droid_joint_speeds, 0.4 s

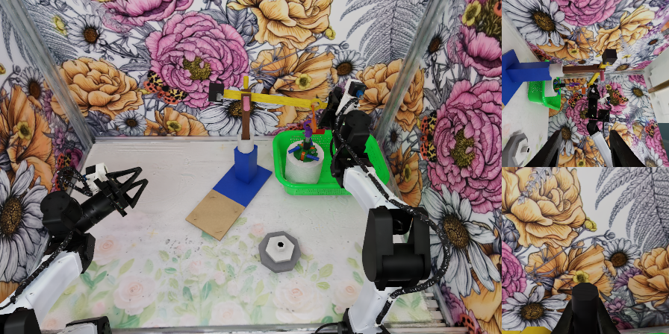R joints 0 100 75 34 1 10, 553 -300 358, 99 0 15, 2 -98 -18, 19. L joints 8 65 30 42 52 -93, 333 217 279, 71 -70 7, -7 3 100, 47. Camera -145 -50 876, 65 -1 -76, -2 -100 0

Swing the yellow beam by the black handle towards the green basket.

[0.01, 0.03, -0.08, 0.12, 0.05, 0.11, 1.00, 0.00, 0.00, 0.00, 0.00, 0.00, 0.00, 0.48]
